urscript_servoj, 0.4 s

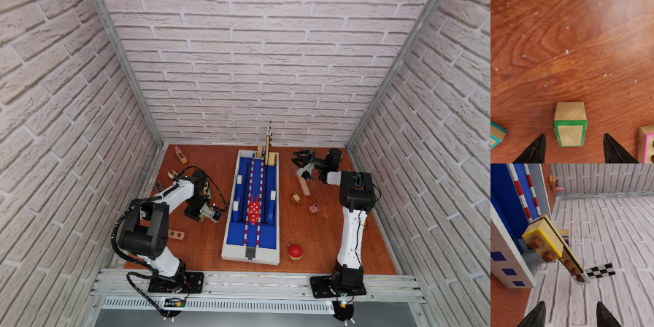R joints -10 139 86 50 -75 -91, 546 -195 130, 35 94 -1, 5 -1 100, 44. L joints -11 93 57 -54 0 102, 261 256 48, -2 0 -100, -92 39 2, 53. Camera -118 50 890, 63 1 -78, 2 -100 1
servoj([-0.1706, 2.4243, 1.5064, 0.8677, -1.3122, -1.5854]) # right
rq_move(132) # right
servoj([-0.1910, 1.6233, 0.9943, -0.9454, 0.0009, 1.7784]) # left
rq_move(106) # left

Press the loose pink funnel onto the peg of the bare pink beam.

rq_move(129) # right
servoj([-0.1929, 1.6418, 0.9462, -0.8580, 0.0010, 1.7758]) # left
rq_move(107) # left
